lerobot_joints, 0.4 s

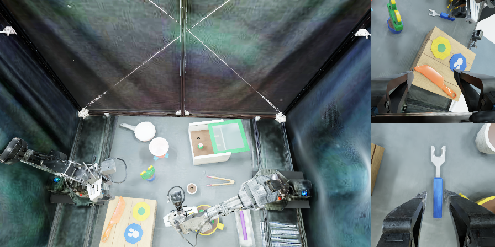R joints 23 30 -9 -23 71 104, -120 4 58, 34 12 -93, 31 -95 -2, 23. L joints -17 -53 38 0 72 -44, -61 281 255, -17 -50 -85, -86 -35 37, 65. Camera -210 -10 1220, 43 -1 -90, 2 -100 2
{"right_j1.pos": 22.7, "right_j2.pos": 30.4, "right_j3.pos": -9.3, "right_j4.pos": -22.5, "right_j5.pos": 70.9, "right_j6.pos": 103.7, "right_grip.pos": 35, "left_j1.pos": -16.7, "left_j2.pos": -53.0, "left_j3.pos": 38.0, "left_j4.pos": -0.2, "left_j5.pos": 71.8, "left_j6.pos": -44.3, "left_grip.pos": 98}

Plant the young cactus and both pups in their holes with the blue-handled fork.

{"right_j1.pos": 22.0, "right_j2.pos": 32.6, "right_j3.pos": -7.2, "right_j4.pos": -22.9, "right_j5.pos": 67.8, "right_j6.pos": 104.5, "right_grip.pos": 33, "left_j1.pos": -16.7, "left_j2.pos": -53.0, "left_j3.pos": 38.0, "left_j4.pos": -0.2, "left_j5.pos": 71.8, "left_j6.pos": -44.3, "left_grip.pos": 100}
